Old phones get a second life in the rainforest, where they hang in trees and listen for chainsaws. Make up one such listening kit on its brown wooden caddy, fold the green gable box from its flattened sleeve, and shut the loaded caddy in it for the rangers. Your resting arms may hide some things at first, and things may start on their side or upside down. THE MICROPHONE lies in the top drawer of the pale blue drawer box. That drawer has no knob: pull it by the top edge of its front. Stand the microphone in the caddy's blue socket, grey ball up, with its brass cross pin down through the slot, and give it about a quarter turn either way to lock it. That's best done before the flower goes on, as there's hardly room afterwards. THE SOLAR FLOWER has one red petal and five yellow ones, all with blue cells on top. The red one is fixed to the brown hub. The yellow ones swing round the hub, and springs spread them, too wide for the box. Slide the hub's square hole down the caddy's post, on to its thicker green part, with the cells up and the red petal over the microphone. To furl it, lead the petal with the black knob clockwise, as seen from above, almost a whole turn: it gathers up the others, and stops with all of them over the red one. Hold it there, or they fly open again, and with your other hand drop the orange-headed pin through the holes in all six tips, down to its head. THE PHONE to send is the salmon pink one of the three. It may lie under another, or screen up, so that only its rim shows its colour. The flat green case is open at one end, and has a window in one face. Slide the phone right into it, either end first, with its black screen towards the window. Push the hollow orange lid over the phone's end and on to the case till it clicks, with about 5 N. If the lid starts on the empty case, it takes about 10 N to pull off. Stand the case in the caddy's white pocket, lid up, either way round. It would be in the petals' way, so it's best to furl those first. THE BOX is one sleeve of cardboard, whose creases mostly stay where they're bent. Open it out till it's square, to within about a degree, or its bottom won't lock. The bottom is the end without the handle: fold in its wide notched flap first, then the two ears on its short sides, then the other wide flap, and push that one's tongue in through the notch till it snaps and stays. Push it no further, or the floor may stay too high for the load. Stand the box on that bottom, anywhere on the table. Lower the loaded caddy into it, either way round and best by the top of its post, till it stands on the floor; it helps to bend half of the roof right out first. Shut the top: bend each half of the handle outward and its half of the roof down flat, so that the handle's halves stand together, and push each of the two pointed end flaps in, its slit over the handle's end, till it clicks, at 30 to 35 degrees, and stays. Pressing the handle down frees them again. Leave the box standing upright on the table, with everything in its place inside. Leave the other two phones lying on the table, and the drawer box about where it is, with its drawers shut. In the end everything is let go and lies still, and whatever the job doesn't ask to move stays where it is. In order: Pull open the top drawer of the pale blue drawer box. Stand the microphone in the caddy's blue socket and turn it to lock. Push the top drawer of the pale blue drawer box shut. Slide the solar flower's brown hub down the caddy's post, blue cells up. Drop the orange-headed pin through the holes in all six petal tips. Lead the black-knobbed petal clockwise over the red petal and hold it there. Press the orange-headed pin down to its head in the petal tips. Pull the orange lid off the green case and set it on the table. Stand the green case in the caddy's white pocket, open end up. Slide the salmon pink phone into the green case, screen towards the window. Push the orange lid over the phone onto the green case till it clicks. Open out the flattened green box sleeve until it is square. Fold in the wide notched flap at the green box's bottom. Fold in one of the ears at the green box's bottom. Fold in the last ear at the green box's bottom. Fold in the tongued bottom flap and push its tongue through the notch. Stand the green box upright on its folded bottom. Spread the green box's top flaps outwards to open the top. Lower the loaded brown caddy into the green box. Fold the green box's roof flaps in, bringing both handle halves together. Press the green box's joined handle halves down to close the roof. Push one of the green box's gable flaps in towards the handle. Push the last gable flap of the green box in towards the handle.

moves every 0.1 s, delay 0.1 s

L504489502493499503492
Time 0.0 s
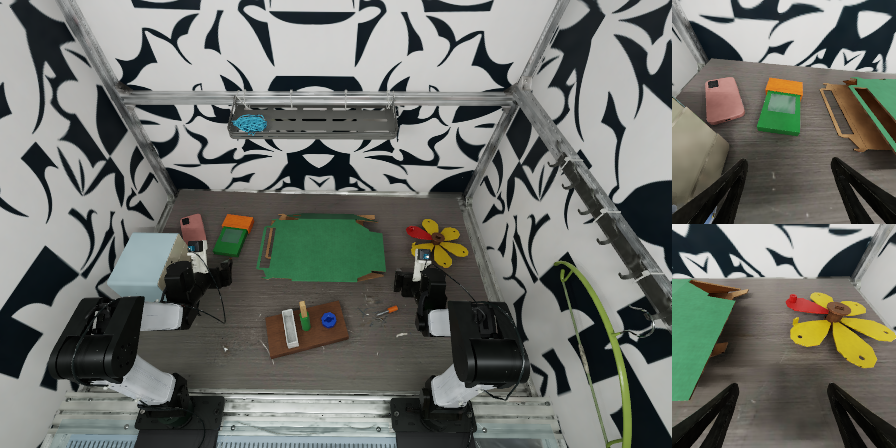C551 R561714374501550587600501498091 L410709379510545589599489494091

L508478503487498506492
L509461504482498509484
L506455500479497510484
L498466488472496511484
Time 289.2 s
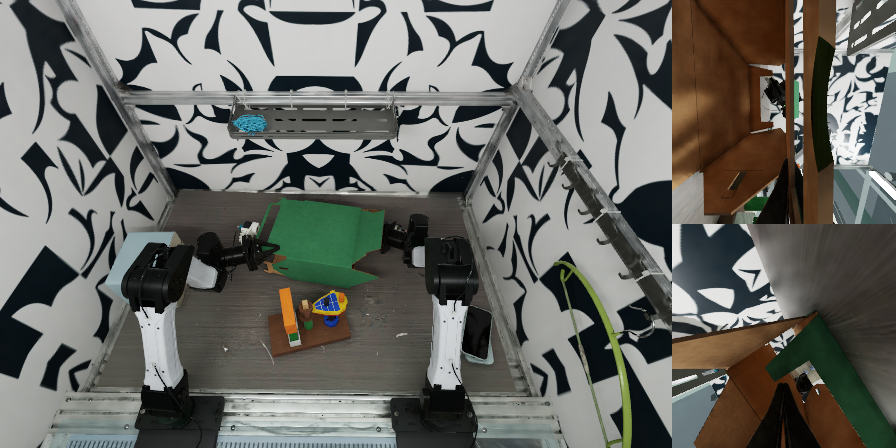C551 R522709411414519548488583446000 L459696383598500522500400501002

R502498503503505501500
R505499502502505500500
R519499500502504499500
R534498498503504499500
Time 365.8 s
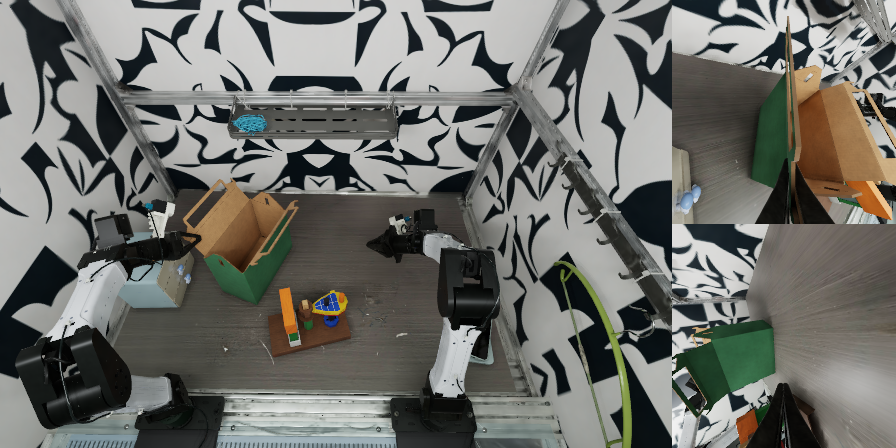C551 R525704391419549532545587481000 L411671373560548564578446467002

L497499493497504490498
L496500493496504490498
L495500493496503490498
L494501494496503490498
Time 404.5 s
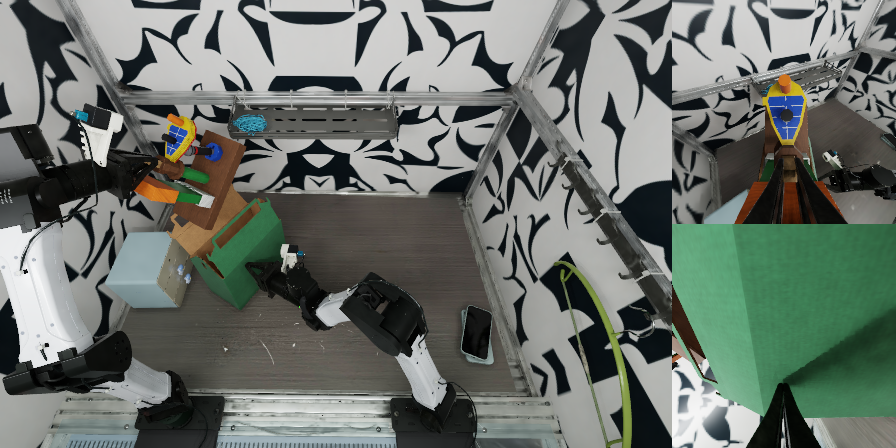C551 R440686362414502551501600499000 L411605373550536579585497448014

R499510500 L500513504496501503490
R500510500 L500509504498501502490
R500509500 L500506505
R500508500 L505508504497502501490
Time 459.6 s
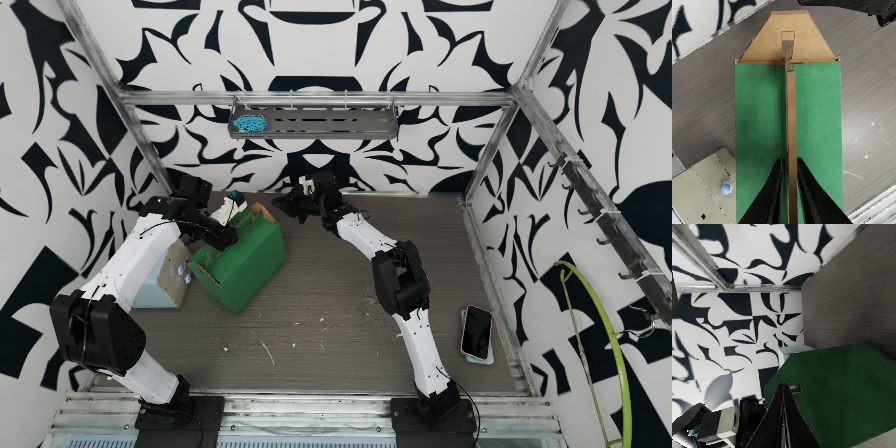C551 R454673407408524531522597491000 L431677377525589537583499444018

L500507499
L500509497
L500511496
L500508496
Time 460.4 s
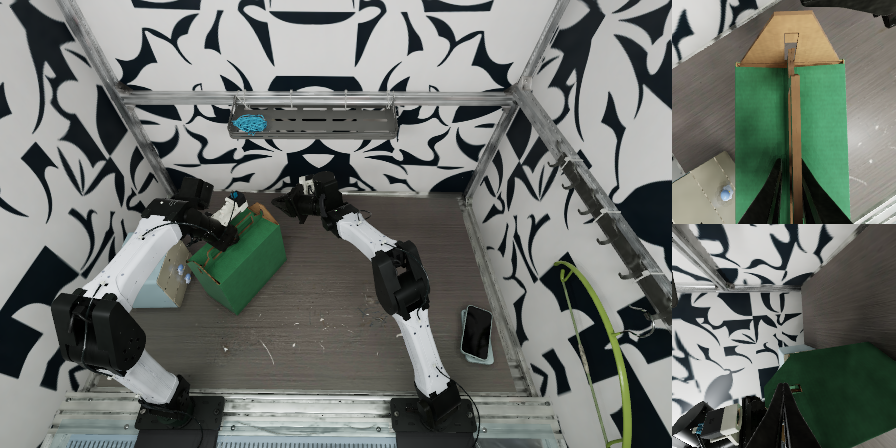C551 R454673407408524531522597491000 L431678378526589538583500444018

L500504495
L500503495
L499503495
L500503496
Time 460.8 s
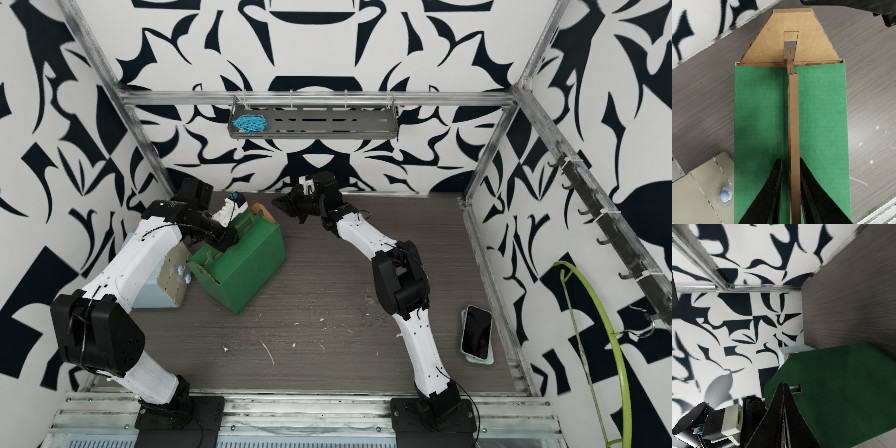C551 R454673407408524531522597491000 L431679378526588539583500444018

L500502497
L500502497
L500502497
L500502497
L500502497
L499502497
L500502497
L500502498
L500502498
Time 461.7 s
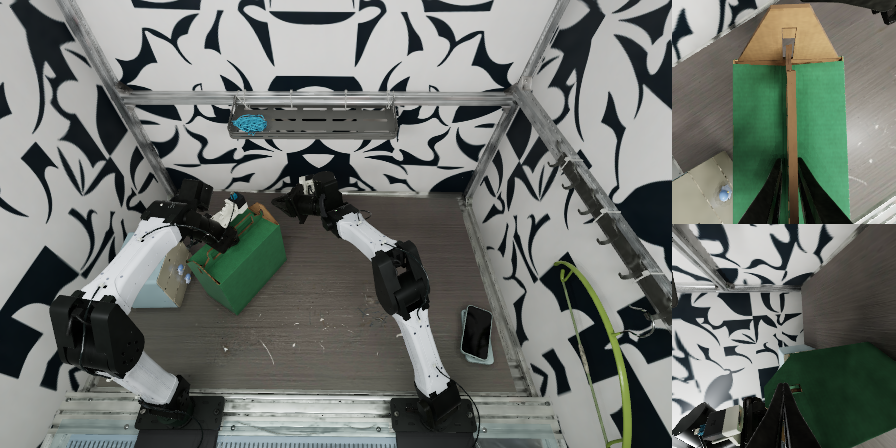C551 R454673407408524531522597491000 L431679377526589538583500444018

hold
hold
hold
L500500500500500500495
L499499500500500500495
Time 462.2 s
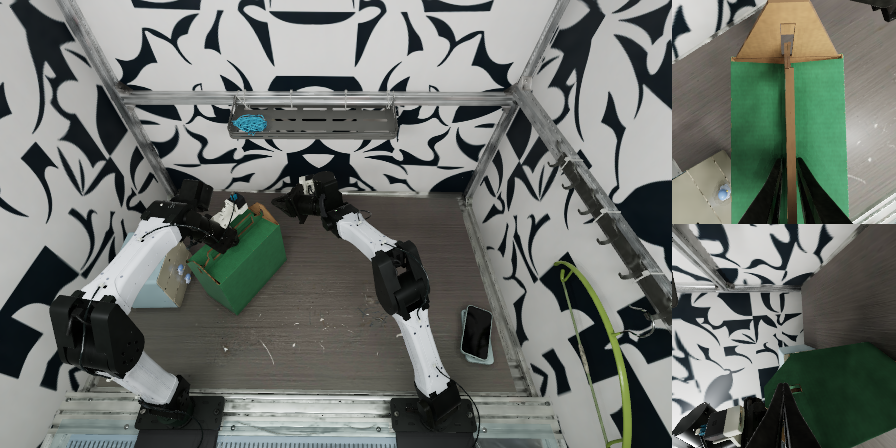C551 R454673407408524531522597491000 L431679377526589538583499444018

L499498501500500500491
L500498502500500500492
L500498502
L500498502
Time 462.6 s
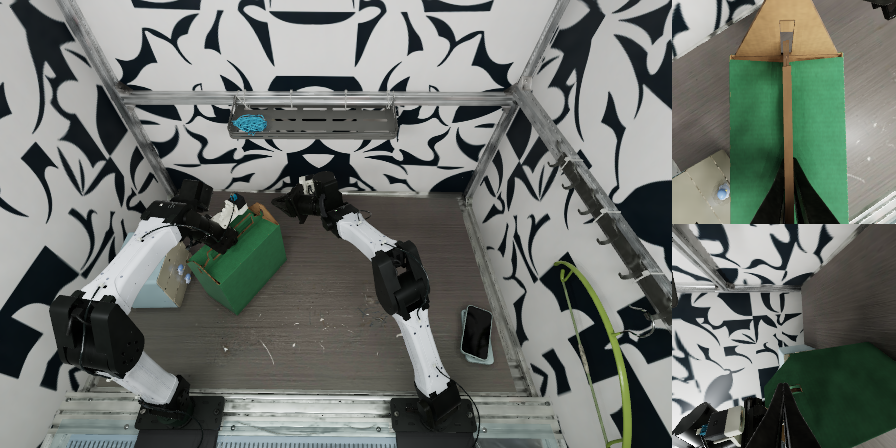C551 R454673407408524531522597491000 L431679376526589537583499444006

L500498501500501500495
L500498501500501500495
L501498502500501500495
L501499501500501500505
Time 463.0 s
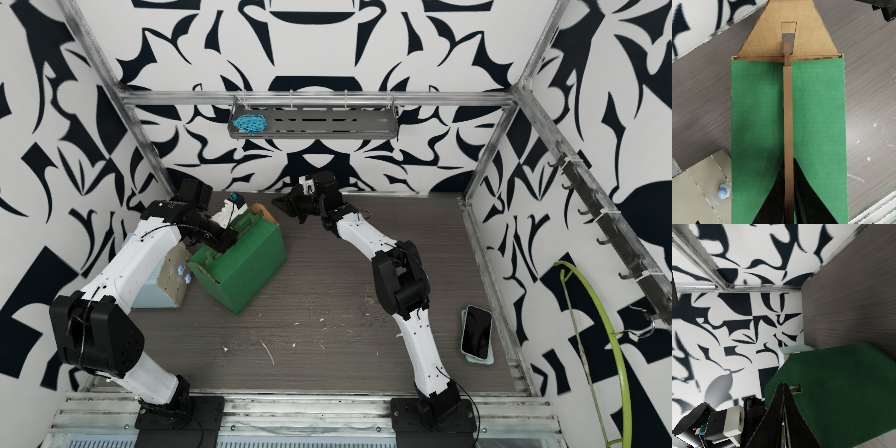C551 R454673407408524531522597491000 L431679376526589537583499444005

hold
hold
hold
hold
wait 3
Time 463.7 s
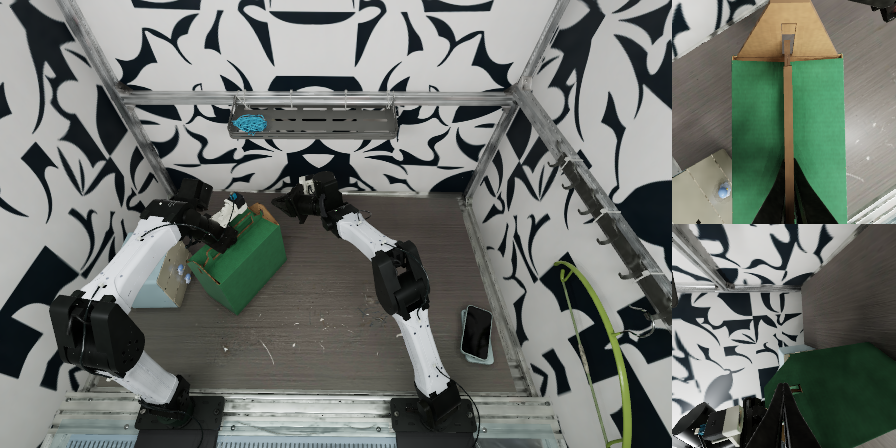C551 R454673407408524531522597491000 L431679376526589537583499444005

L501499501
L501498501
L501497501
L500496501
L500496501
L500496501
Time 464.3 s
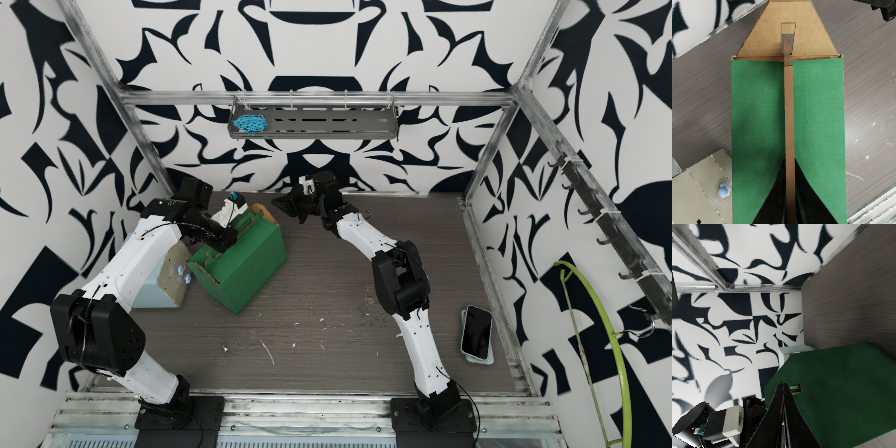C551 R454673407408524531522597491000 L431679376526590536583499444005

L501496501
L500496501
L500497501
L500497502
L501497501
L501497501
L500497502
L500498502
L500498501
L501498501
L500498501
L500498502
L500498502
L500498501
L500498501
L500498501
R499499496499497500500 L501497501
R498499492499495499500 L501496501
R498498489499492498500 L500495501
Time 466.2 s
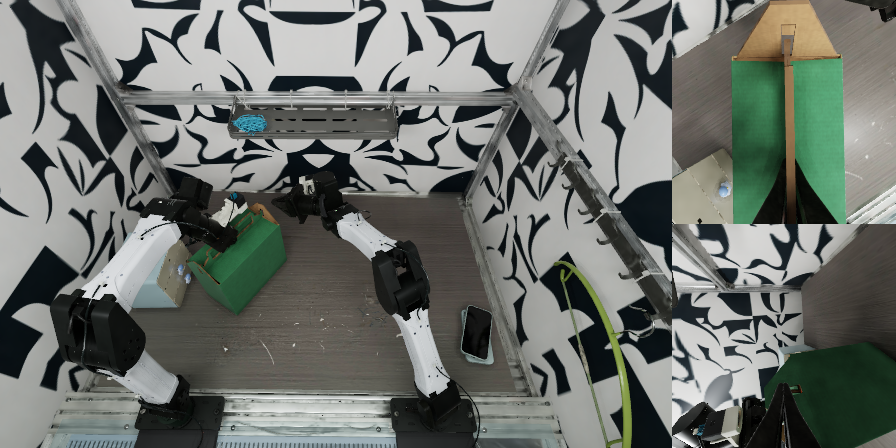C551 R454673407408524531522597491000 L431678376526590536583499444005

R497497486499490498500 L500495501
R496498484499489498500 L500495502
R496501483498488497500 L500496502
R497505486498490498500 L500496502
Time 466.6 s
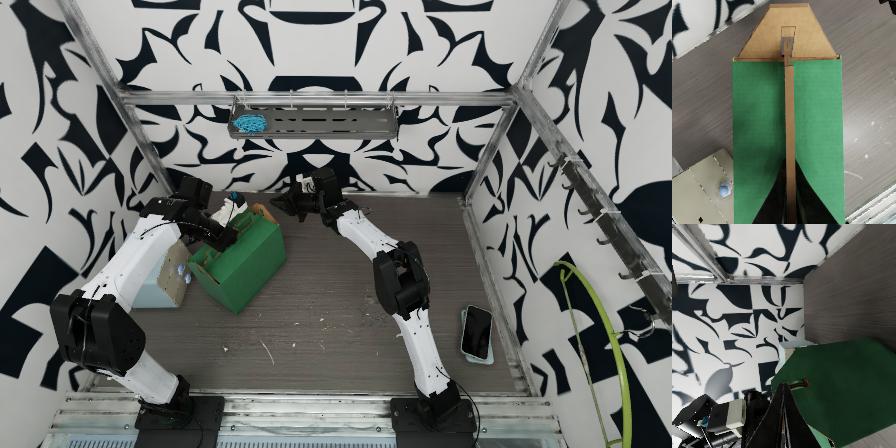C551 R453670405407525526524597493000 L431678376526590536583499444005

R498507490498493498500 L500497502
R497512491497495498500 L500497502
R496513490497496498500 L500497502
R495511489497497499500 L500497502
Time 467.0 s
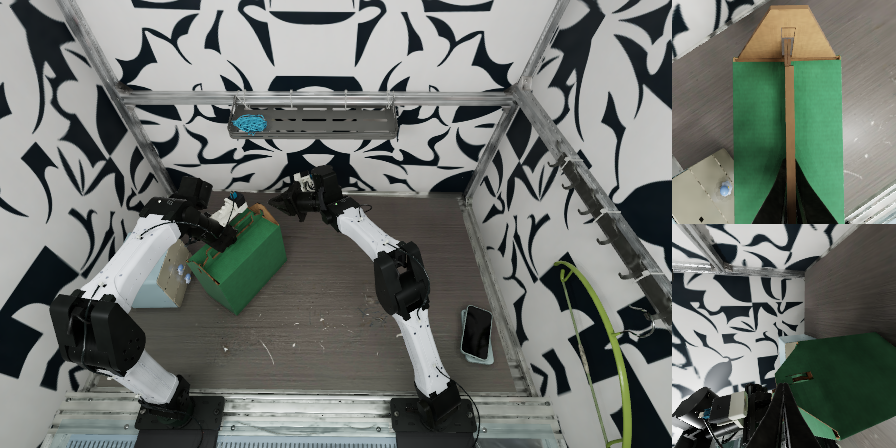C551 R453669403406526522525597495000 L431677376526590536582499443005

R493510488497497499500 L500497502
R493510486497497499500 L500498502
R493506487498497500500 L500498502
R494505487 L500498502
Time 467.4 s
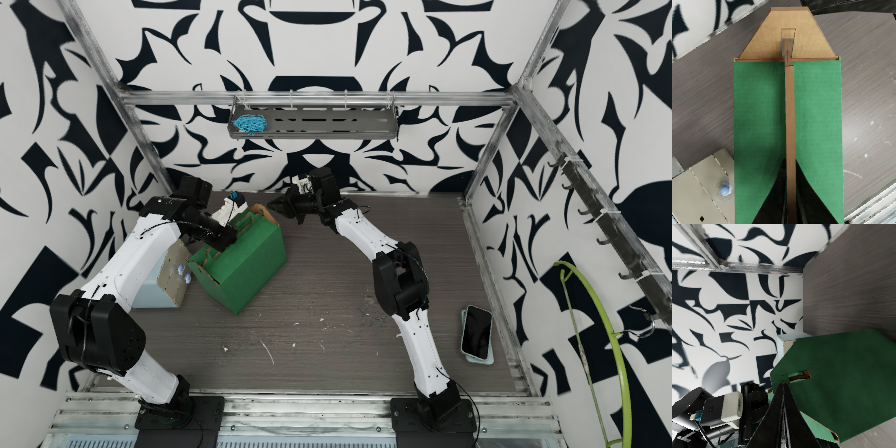C551 R451670401406527520526596494000 L431677376526590536582499443006

R494503488 L500498502
R494501488 L500498502
R494501488 L500498502
R494502489 L500498502
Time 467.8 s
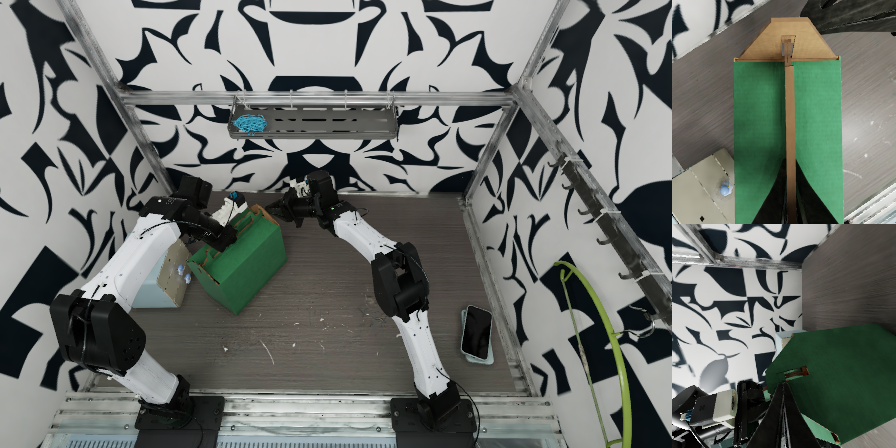C551 R450671399406527519527596494000 L431677376526590536582499443006

R494503489 L500498502
R492504488 L500499501
R492505486 L501498501
R492504487 L500499501
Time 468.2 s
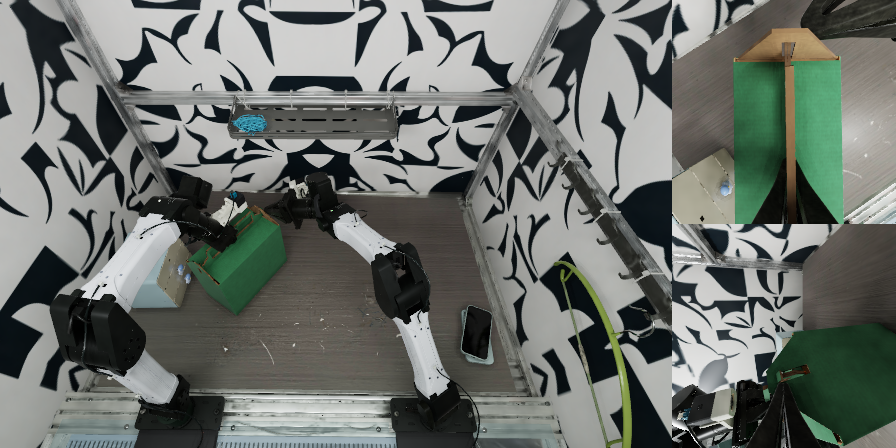C551 R449671398406527520526596494000 L431677376526590536582499443006

R494504489 L500499501
R495503491 L500499501
R497503493
R497503493
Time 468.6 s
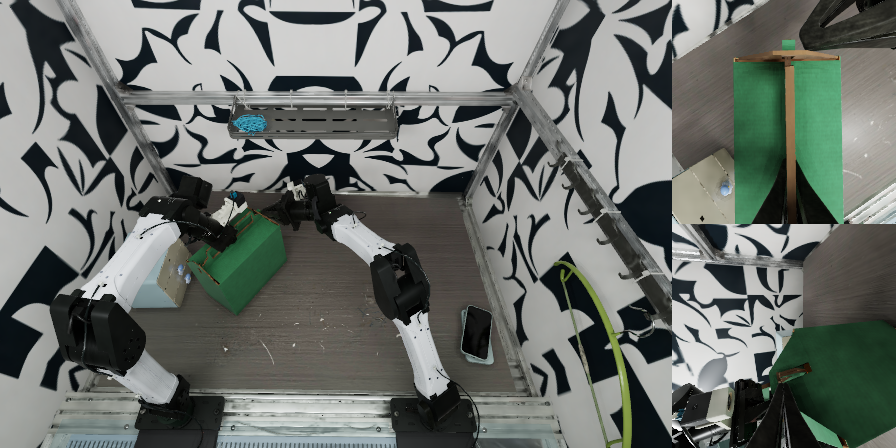C551 R448672396406527519526596495000 L431677376526590536582499443006

R497504493
R497503494
R498502496
R500501498
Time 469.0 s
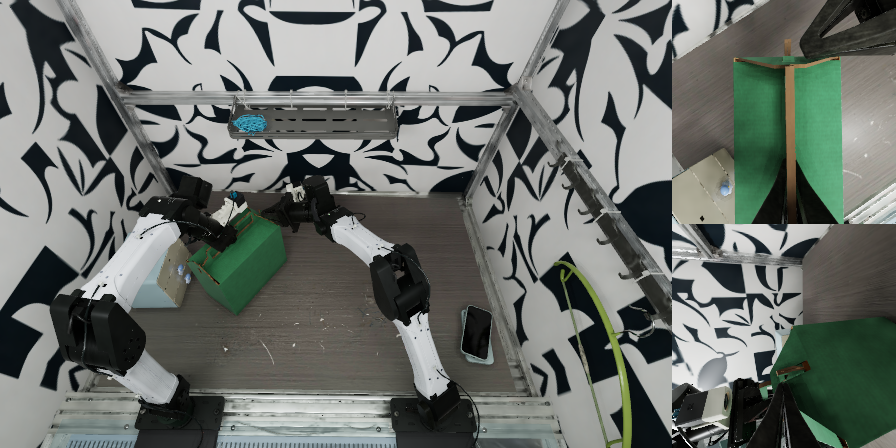C551 R448672395406527519526596494000 L431677376526590536582499443006

hold
hold
hold
hold
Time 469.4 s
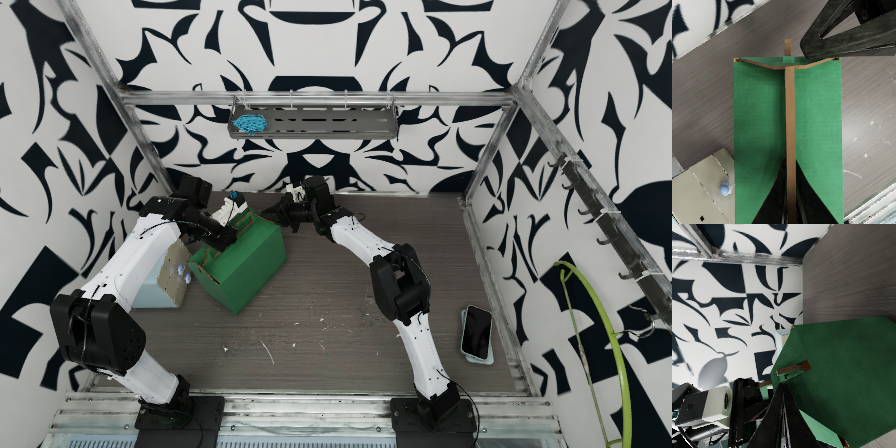C551 R448672395405527519526596494000 L431677376526590536582499443006

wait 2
R502499502
R505497505
R509495508
R512493511
R519489510
R527488508
R534487506
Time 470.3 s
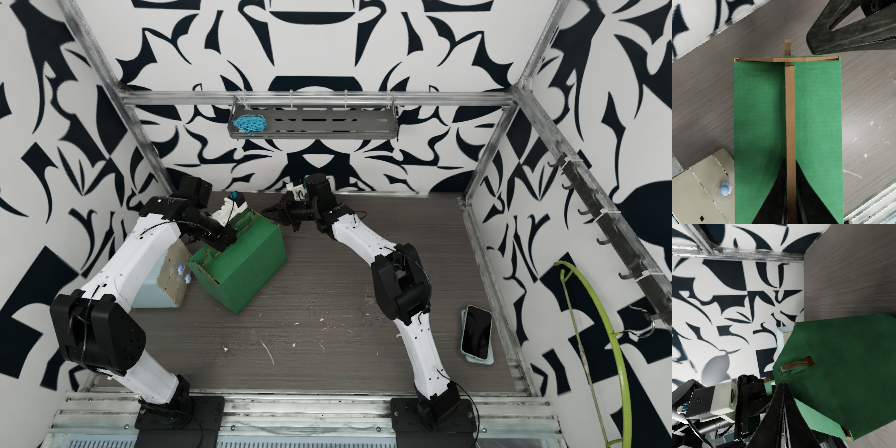C551 R449671395405527516526596493000 L431677376526590536583498444006

R537485502
R536485497502502499500
R535488492502503499500
R521496480501508499500
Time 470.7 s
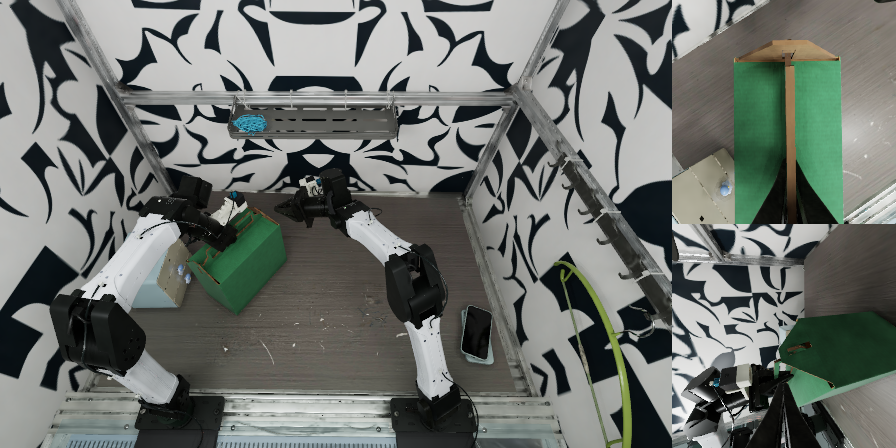C551 R459666394405526517525596492000 L431677376526590536583498444006

R509500472502512500500
R502500480503514500500
R491497480504515501500
R489496482505518502500
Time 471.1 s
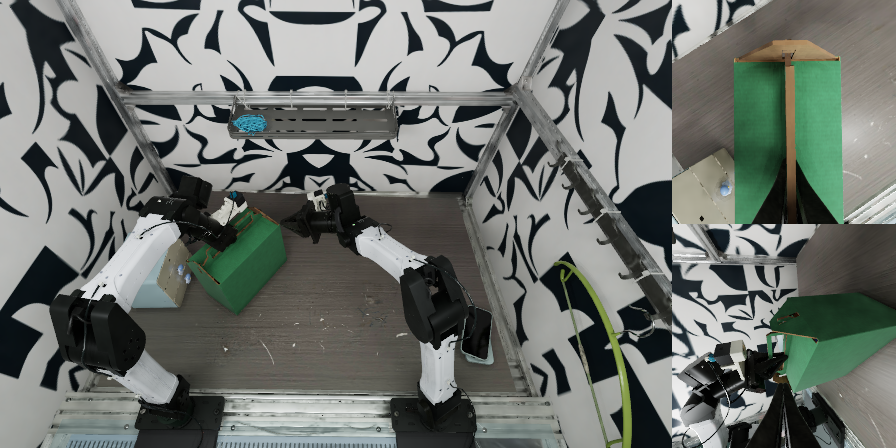C551 R463667382407529522527596489000 L431677376526590536583499444006

R494499486504518501500
R494498485504520502500
R494496486505522502500
R496498489504521502500
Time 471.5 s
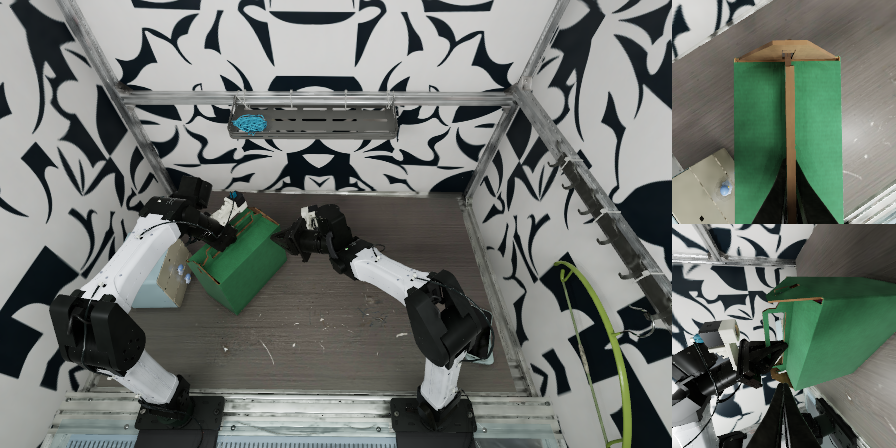C551 R458668370410529532526596487000 L431677376526590536583499444006

R493497487503521502500
R493497488503522502500
R495499491502521501500
R491498489502520500500
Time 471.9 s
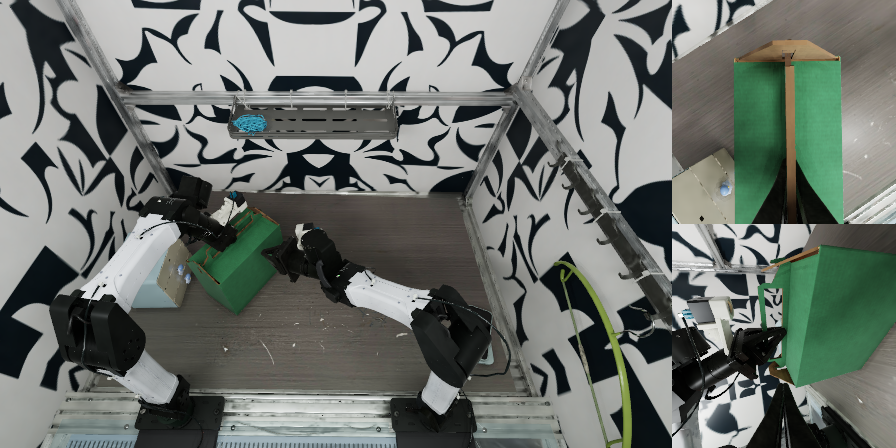C551 R453669359414528543525596486000 L431677376526590536583499444006

R489498490501521499500
R490499493501519499500
R488501490499519498500
R487501491499519497500
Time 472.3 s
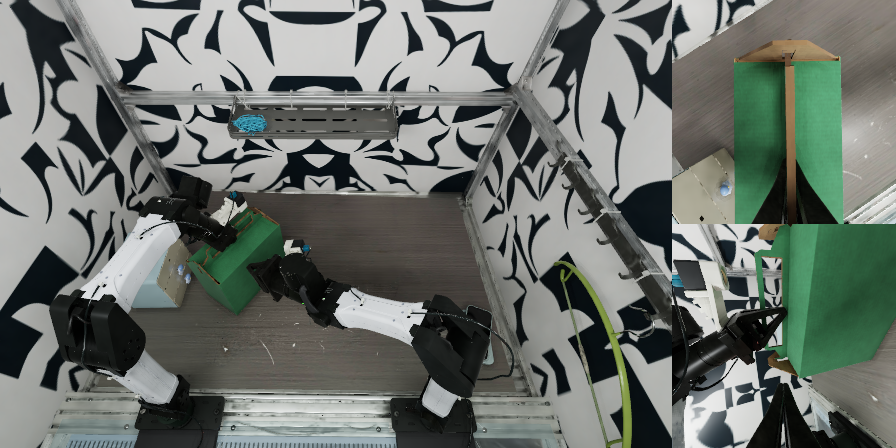C551 R446668349419529551524596484000 L431677376526590536583499444006

R487500494499518496500
R482501492498518496500
R481509492497519494500
R484517494497517492500
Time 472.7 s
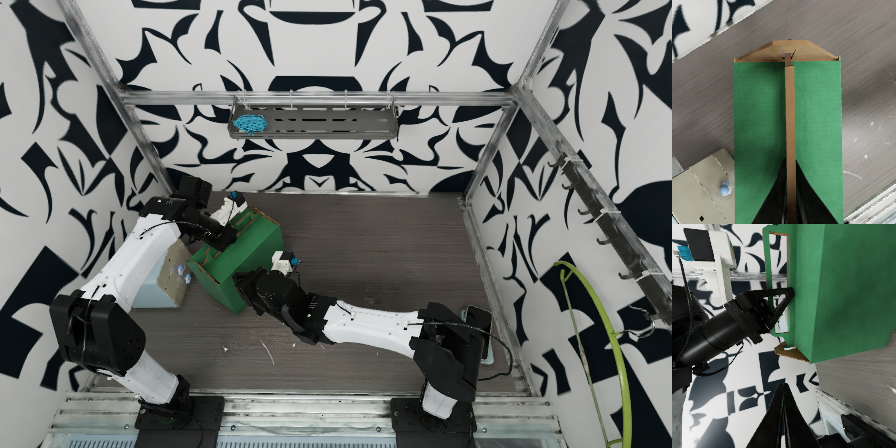C551 R440664341424528558521596481000 L431677376526590536583499444006

R483520490497517491500
R482518490497518491500
R484516493498517492500
R481517501498515493500
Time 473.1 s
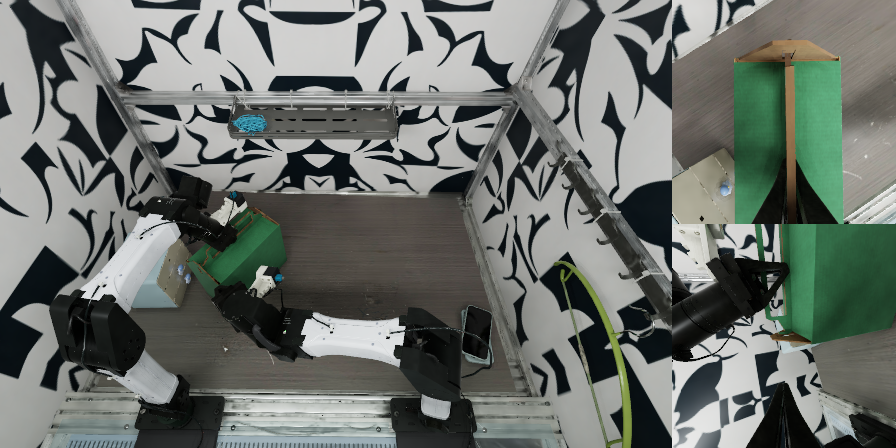C551 R431665332430533563523594476000 L431677376526590536583499444006

R479520512498515492500
R477521524499513492500
R478521527500510493500
R483522528501508493500
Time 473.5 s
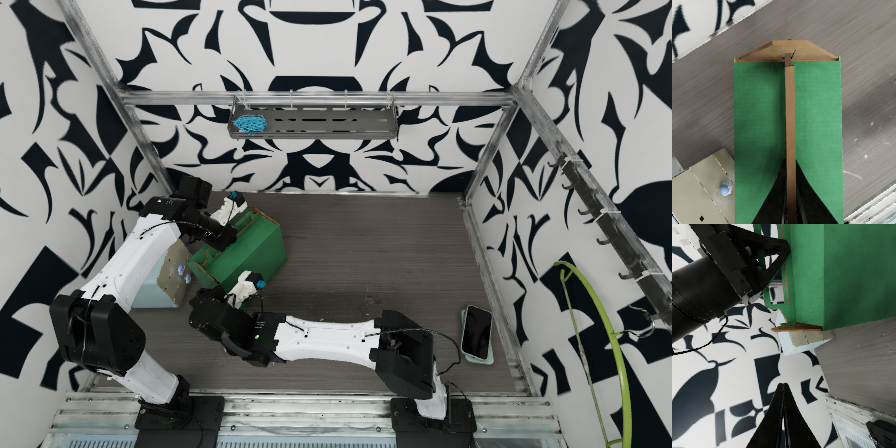C551 R422665332435535568522593472000 L431677376526590536583499444006

R486521529501507494500
R488519528501507494500
R494518525501506494500
R495518522501505494500
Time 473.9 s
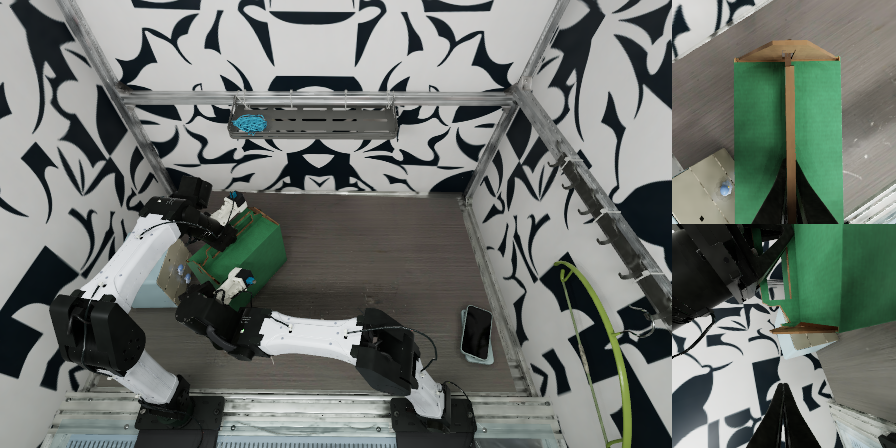C551 R416666336437536568522593472000 L431677376526590536583499444006

R496519520501505494500
R494519520501504494500
R493520521501504494500
R494520520501504494500
